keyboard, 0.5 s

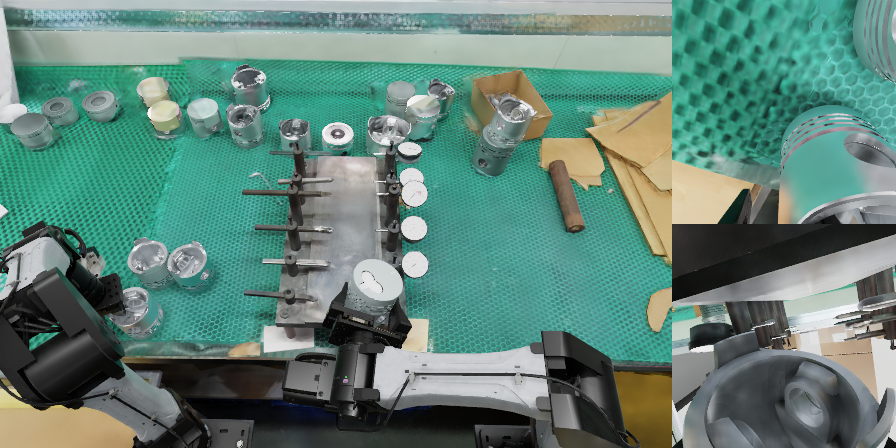R 55 648 288, 16 26 95, -95 -20 22, 84. L -453 786 312, 0 100 -1, 92 0 38, 38. Camera 857, 0 83 56, 100 0 0

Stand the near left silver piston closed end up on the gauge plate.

R> d124 r8 w6 i10 e16 j46 x42 L> d1 w1 l1 x38
